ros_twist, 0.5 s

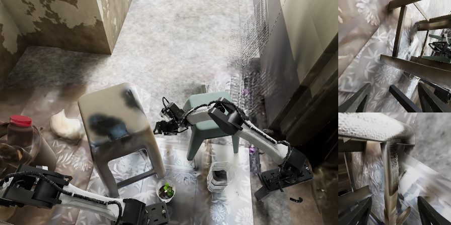R 433 120 137, 16 61 -77, 5 -79 -61, 75. L 238 587 259, 37 -55 -75, 26 -71 65, 75. Camera -163 238 1264, 53 -15 -84, -27 -96 0

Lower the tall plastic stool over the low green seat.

right_twist: {linear: {x: 0.003, y: 0.000, z: 0.003}, angular: {x: -0.01, y: 0.00, z: 0.00}}
right_gripper: {position: 0.075}
left_twist: {linear: {x: 0.150, y: -0.078, z: -0.193}, angular: {x: -0.33, y: -0.26, z: -0.05}}
left_gripper: {position: 0.075}
